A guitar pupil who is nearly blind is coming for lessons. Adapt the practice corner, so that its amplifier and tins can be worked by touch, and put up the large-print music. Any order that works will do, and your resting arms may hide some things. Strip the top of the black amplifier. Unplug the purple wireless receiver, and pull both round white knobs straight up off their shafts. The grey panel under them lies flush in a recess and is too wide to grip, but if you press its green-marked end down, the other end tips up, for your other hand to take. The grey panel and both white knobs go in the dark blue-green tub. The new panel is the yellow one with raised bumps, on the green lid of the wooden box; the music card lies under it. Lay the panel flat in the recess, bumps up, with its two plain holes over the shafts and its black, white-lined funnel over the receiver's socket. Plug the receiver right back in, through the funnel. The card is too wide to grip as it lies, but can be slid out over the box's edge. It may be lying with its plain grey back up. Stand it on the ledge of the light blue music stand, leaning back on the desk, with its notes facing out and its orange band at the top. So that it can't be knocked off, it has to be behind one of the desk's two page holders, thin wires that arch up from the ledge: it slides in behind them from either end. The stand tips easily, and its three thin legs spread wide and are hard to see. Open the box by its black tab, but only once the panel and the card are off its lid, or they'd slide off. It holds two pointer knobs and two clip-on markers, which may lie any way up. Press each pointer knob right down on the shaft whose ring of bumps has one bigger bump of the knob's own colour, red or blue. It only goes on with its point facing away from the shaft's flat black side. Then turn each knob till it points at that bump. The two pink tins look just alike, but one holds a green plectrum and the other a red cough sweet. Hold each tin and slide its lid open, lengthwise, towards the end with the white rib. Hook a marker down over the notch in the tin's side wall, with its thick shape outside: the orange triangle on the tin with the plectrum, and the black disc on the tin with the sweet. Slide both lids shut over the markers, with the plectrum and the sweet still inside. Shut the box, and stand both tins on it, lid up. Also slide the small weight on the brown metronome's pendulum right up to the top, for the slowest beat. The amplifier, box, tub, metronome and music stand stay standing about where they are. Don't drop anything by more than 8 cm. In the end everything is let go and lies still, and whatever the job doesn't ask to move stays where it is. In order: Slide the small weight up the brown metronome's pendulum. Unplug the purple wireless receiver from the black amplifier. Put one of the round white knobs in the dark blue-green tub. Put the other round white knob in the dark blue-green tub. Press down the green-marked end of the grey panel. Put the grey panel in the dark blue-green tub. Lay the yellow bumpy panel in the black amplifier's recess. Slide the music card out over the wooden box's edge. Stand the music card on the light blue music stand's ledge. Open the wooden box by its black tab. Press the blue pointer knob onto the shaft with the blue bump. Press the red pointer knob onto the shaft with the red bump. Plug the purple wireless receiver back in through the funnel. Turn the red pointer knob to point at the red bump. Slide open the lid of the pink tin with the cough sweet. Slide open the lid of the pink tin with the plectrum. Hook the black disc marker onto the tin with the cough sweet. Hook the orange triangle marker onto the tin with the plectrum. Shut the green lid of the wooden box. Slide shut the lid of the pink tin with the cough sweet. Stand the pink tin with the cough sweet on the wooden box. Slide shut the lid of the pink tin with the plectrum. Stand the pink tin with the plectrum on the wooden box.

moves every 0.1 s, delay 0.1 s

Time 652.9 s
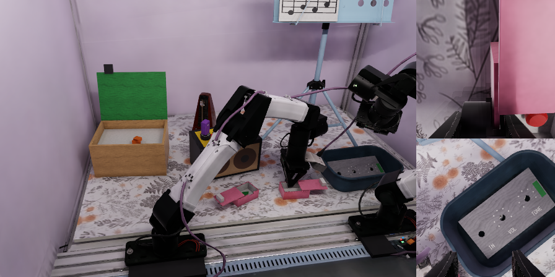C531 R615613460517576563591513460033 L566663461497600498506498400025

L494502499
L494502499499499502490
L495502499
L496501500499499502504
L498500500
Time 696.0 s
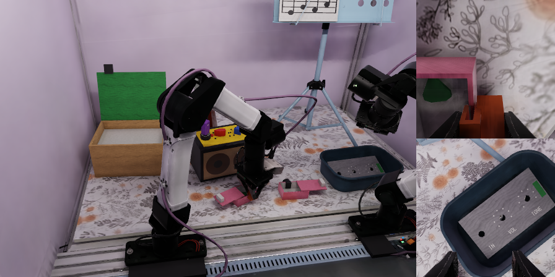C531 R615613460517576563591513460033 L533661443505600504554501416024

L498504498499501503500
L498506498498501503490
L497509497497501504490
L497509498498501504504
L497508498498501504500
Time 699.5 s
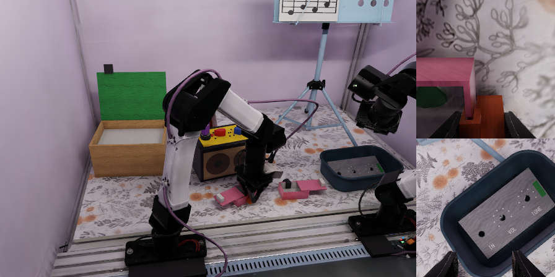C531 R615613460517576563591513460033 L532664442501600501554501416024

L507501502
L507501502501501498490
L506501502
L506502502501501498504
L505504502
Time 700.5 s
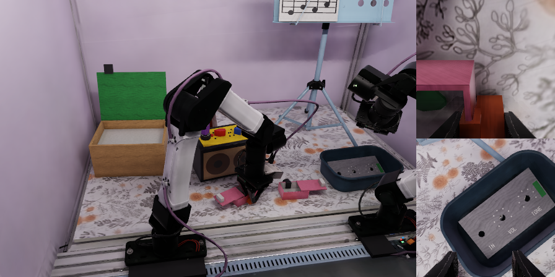C531 R615613460517576563591513460033 L533664442501600502554501416024

L504503501
L504503501501501499490
L503502501
L502502501500500499504
L502502501
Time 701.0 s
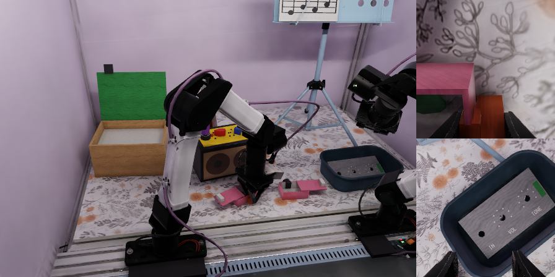C531 R615613460517576563591513460033 L533664442501600502554501416024

L501501500500500499514
L500500500500500500513
L500500500500500500510
L498498498
L498489498
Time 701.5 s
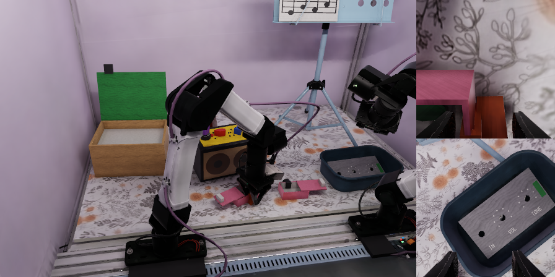C531 R615613460517576563591513460033 L534665443501600503554501416037

L498482498
L497474498
L498467499
L499462499
L498460498
L497467497
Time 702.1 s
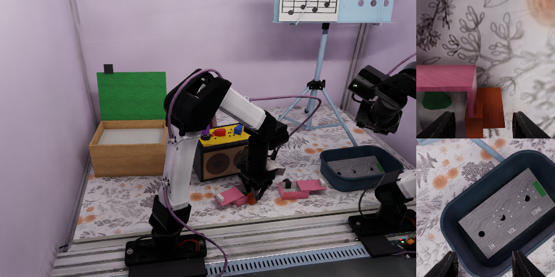C531 R615613460517576563591513460033 L534661443502600503554501416037

L495476496
L494483496
L495485497
L496485498
L497485498
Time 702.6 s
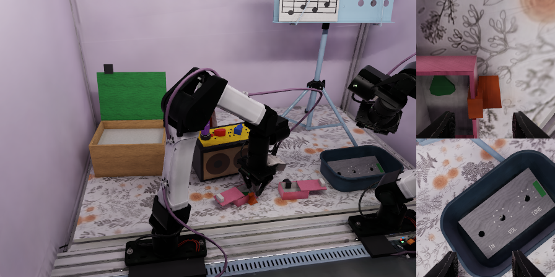C531 R615613460517576563591513460033 L534657443501600502554501416037

L498486499
L500490500
L499496500
hold
L499502500
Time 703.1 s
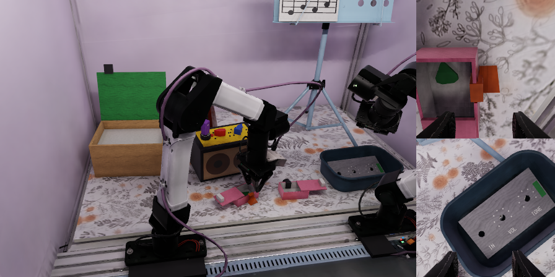C531 R615613460517576563591513460033 L533653443502600503554501416037

hold
hold
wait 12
L485486509502496496517
L471471519504491491517
L459456527506488486512
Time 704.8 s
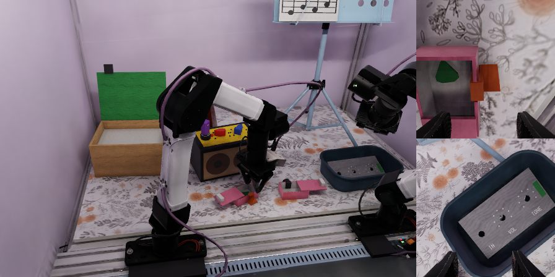C531 R615613460517576563591513460033 L532652444502600503555501417047

L453447529508487483500
L455449525508489484500
L456455522506491485500
L457459522506491486500
L458456525509492485500
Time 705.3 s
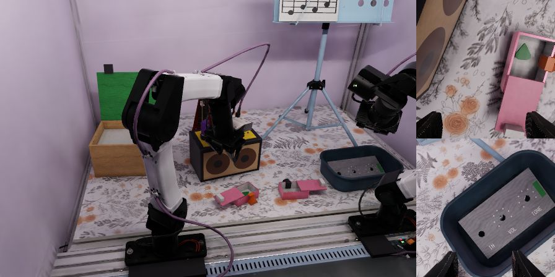C531 R615613460517576563591513460033 L512634457517597517573499432054

L461450530513492484500
L461447532515493483500
L461448533517493484500
L461450533518493485500
L467456530517495487500
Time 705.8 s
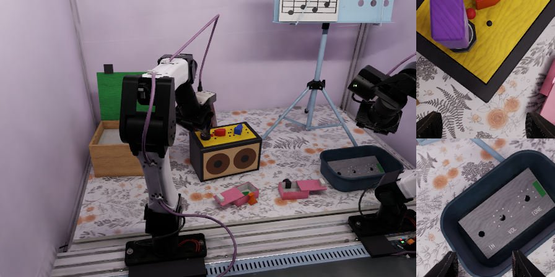C531 R615613460517576563591513460033 L491620469526590534585495447054

L473458528518497489500
L477461528518498490500
L487470523515500493500
L484471526516499493500
L481470529517498494500
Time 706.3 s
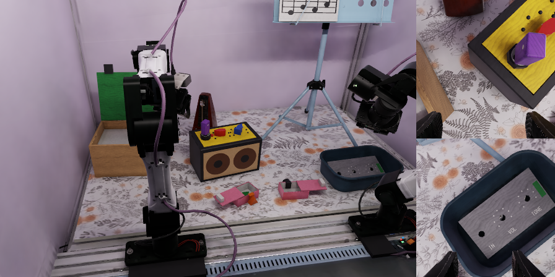C531 R615613460517576563591513460033 L478610476530582548590493457054

L473467533519496494500
L479469529517497496500
L480469530518498496500
L479468531519498496500
L471466535521496496500
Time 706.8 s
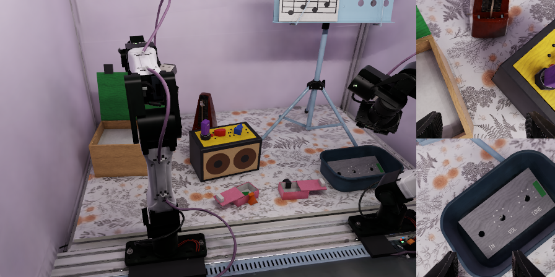C531 R615613460517576563591513460033 L468605482529575559593493464054

L476469529519497498500
L477468530520497499500
L475466531520497499500
L467464535522494498500
L473468530519495499500
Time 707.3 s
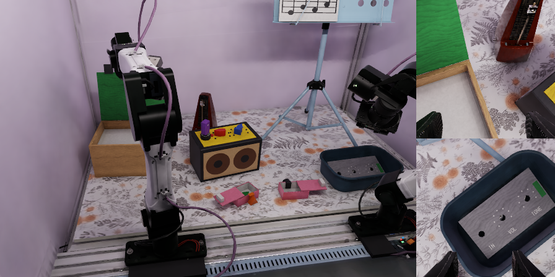C531 R615613460517576563591513460033 L457601490525566571595496470054

L474468530519495499500
L473466531519496500500
L465465534519494500500
L471469529517495500500
L472469528515495501500
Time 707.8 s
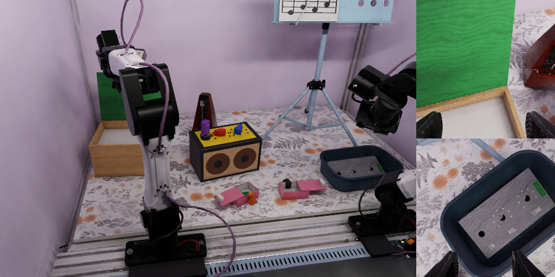C531 R615613460517576563591513460033 L445597499517557580598498480054

L471468528514495501500
L464466532513493501500
L470471526511494501500
L470474525510494501500
L467475525509493501500
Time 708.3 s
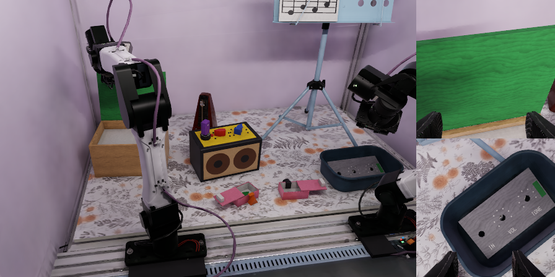C531 R615613460517576563591513460033 L434594508511552585599499488054

L461474528509491502500
L466477523508492502500
L471481519507493502500
L475480517507494502500
L475478516507494502500
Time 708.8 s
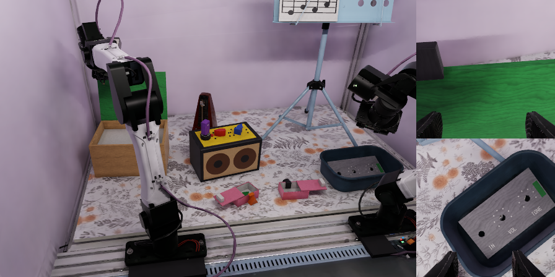C531 R615613460517576563591513460033 L424592515505550586600498495054

L477481514507494502500
L480484511506495502500
L484484509505495502500
L485482509506496502500
L485482508506496502500
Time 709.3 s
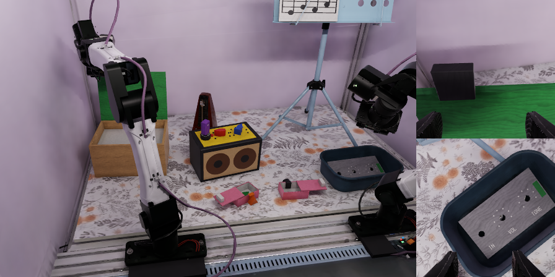C531 R615613460517576563591513460033 L418591519501549587600499500054

L486484507505496501500
L486485507505496501500
L488486506505497501500
L492487503504498501500
L493486502504498502500
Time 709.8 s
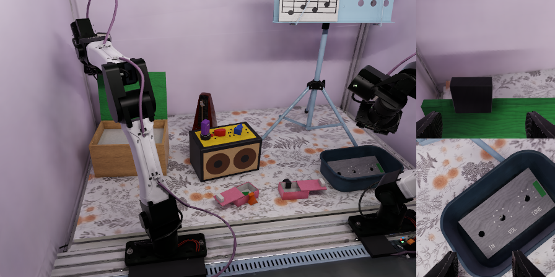C531 R615613460517576563591513460033 L415590521498548588600499503054

L494485502505499502500
L494485502505499502500
L495486502505499502500
L495486502505499502500
L497488502504499502500
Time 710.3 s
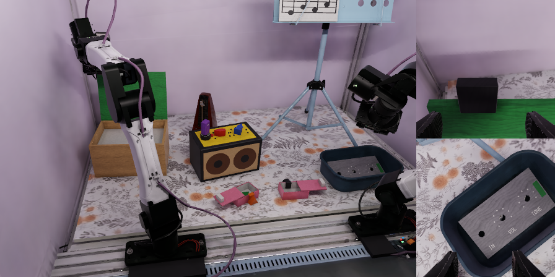C531 R615613460517576563591513460033 L414590521497547588600499504054

L498490502504500502500
L499492502503500501500
L500495501
L501497500
L501498499
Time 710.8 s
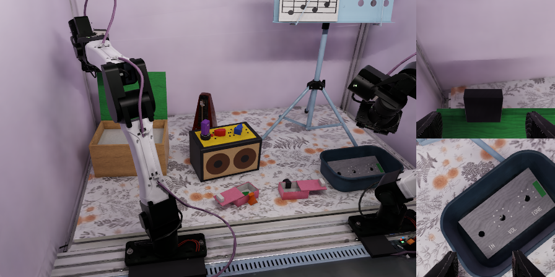C531 R615613460517576563591513460033 L413587522496544590600500505054

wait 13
L501503506
L500506510
L500508514
L500511514
L498516516
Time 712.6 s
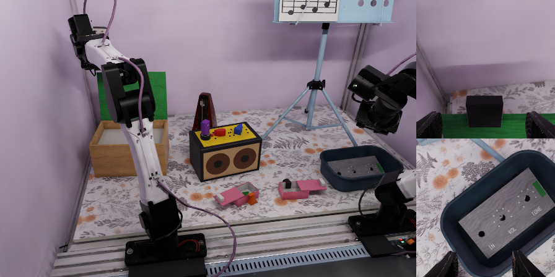C531 R615613460517576563591513460033 L413585522496543590600501505054

L498519517
L498518518
L500518518
L500517518
L499516517
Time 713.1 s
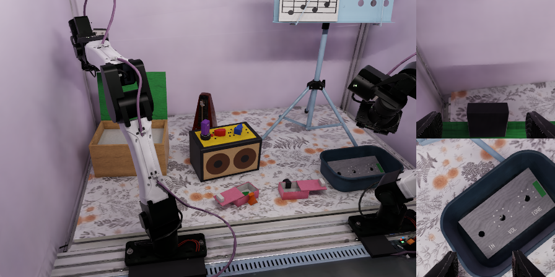C531 R615613460517576563591513460033 L412588525497543590600499504054

L498513515
L498512512
L498511511
L498511510
L498511510
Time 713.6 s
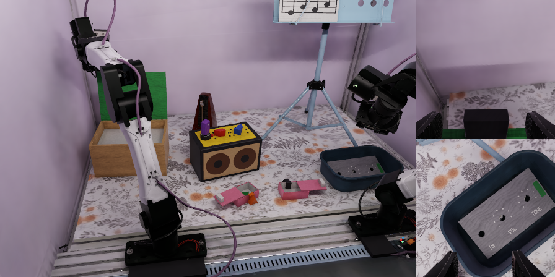C531 R615613460517576563591513460033 L412588527497543590600499504054

L499511509
L499508506
L499503502
L498499500
L499498499
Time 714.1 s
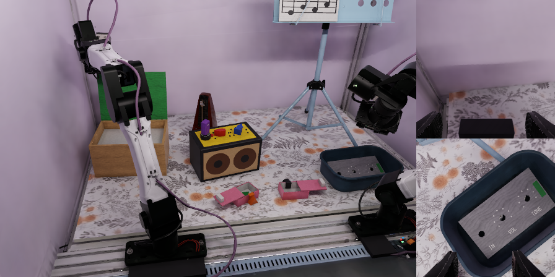C531 R615613460517576563591513460033 L412592529496544589600500505054

hold
hold
L500499499499500500472
L500499499499500500472
L500499499499500500482
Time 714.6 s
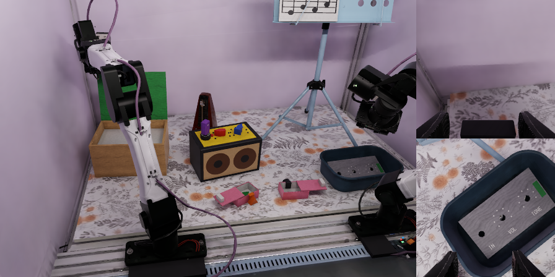C531 R615613460517576563591513460033 L412591530496544590600500505037

L498500499
L498500499
hold
L500497484498500500506
L502494470497500500500
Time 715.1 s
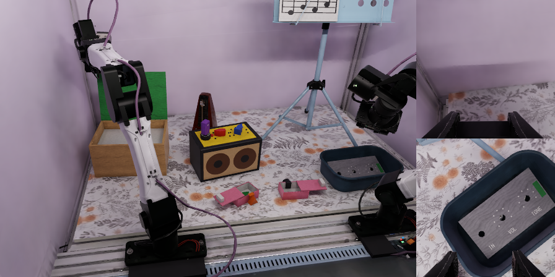C531 R615613460517576563591513460033 L413591530497545589600500504030

L504494466496500500500
L504494453494500500500
L504496447493500499500
L505497452494501499500
L505501448493500499500
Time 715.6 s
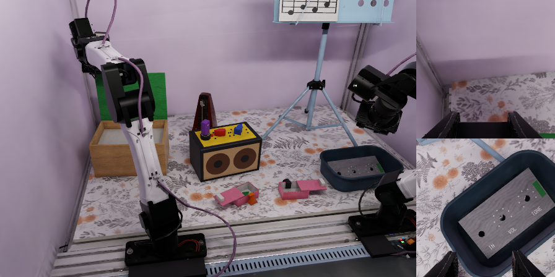C531 R615613460517576563591513460033 L413590520496548588600501504030

L504504447493500499500
L504504452494500499500
L505508449493500499500
L504512449493500499500
L504511453494500499500
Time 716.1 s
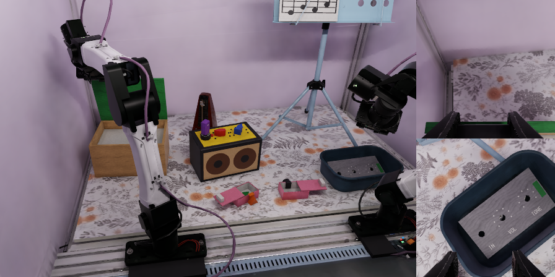C531 R615613460517576563591513460033 L414591506496553585600500504030

L505516451493499499500
L504519451493499499500
L504518456494499499500
L504523456493499499500
L504526456493498499500
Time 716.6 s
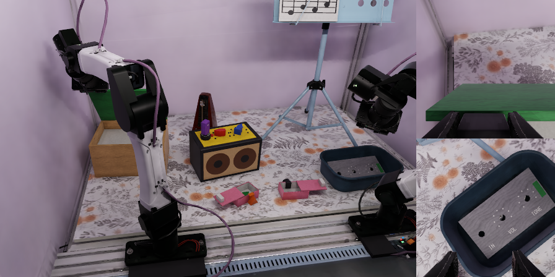C531 R615613460517576563591513460033 L414596492496559581600500505030

L504525459494498499500
L504529459493498499500
L504532461493498500500
L504530465494499501500
L505535466493499501500
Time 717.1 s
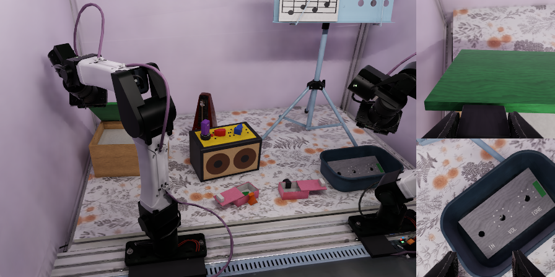C531 R615613460517576563591513460033 L415605481496563578600498508030

L505538467492499501500
L505536470492499501500
L505543470491499500500
L504548471490498500500
L505547473490498499500
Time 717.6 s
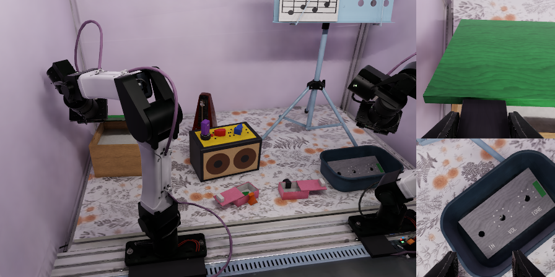C531 R615613460517576563591513460033 L415614474494565576600499508031

L504547476490498498500
L504546479490498498500
L504539482491498499500
L504540483491497499500
L504538485491497498500
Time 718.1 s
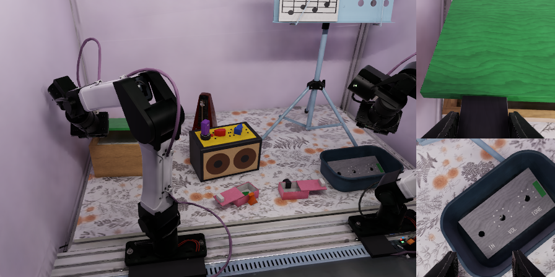C531 R615613460517576563591513460033 L416624470494568573600500509031

L504540486491497498500
L504534487492498498500
L504534488492498498500
L504533488492497497500
L504535488491497497500
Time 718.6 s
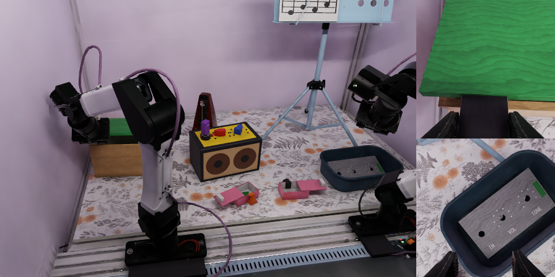C531 R615613460517576563591513460033 L416628469493570571600501509031

L503536488491497497500
L503536489491497497500
L503536488491497497500
L502532489492497497500
L502528489493497498500
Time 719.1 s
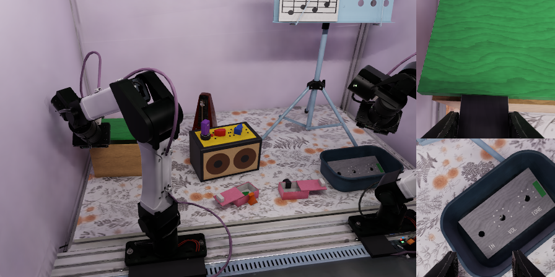C531 R615613460517576563591513460033 L416632469493571570600501509031

L502525490493497498500
L502523490494497498500
L502522490494497498500
L502522490494497498500
L503520491494497498500
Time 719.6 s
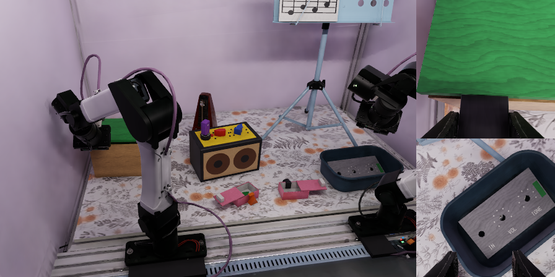C531 R615613460517576563591513460033 L416634468493572569600500509031

L503516491494497498500
L502512491495497498500
L503508492496498498500
L504506493496498497500
L504506493496499497500
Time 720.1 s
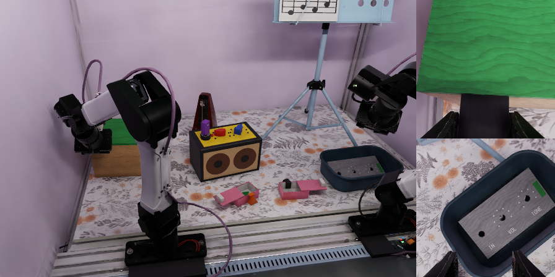C531 R615613460517576563591513460033 L416637468492573568599501510031

L503505493496499497500
R487503505500496498500 L502503496497499498523
R473506511500493496500 L501502498497499498523
R461508517500490494500 L501497504499500498517
R468507516502493495500 L502487512505503498500
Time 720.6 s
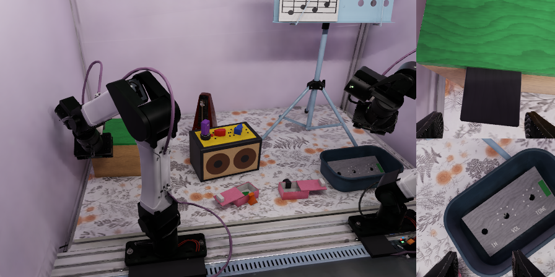C531 R611614461516577562593510465033 L415641464489579560599502516053

R470512512505492496500 L502482515508505499500
R471517506507490496500 L502479517510506500500
R468524503508487495500 L501477519511506500500
R472529498509488495500 L502468515511507501500
R476533494510489496500 L503459509512507501500
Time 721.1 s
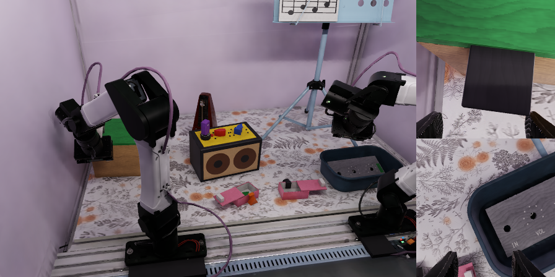C531 R598622462511575566598502480033 L415643462489582556598501518053

R480535490511490497500 L505452504511507501500
R486523494509494500500 L506455504512507500500
R490522493509495501500 L517457504512512500519
R492524490510495502500 L527463505512517499519
R493533484510493501500 L536465503512521499512
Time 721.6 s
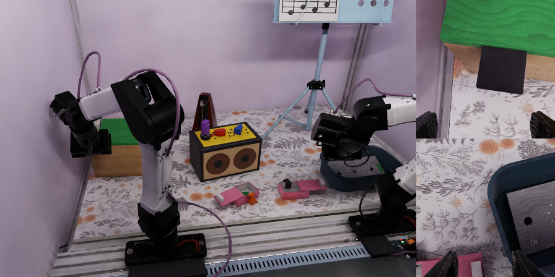C531 R592635457505569572600497496033 L415636460489582556598501518066

R496525488508496501500 L531467506513519499500
R497520491508498503500 L538470506513522499500
R498518491508498504500 L545474506513526498500
R500517491508498503500 L545477507513525498500
R501518490507498502500 L552478505514527497500
